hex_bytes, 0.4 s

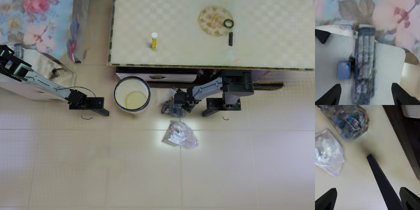R 231 1041 242, 20 97 12, 61 -22 77, 92. L -893 872 500, -8 89 45, 98 0 17, 75. Camera 1409, 0 98 21, 100 0 0

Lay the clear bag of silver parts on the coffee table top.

78461A9538137F07840007FB7FB8277F27FD80C30E
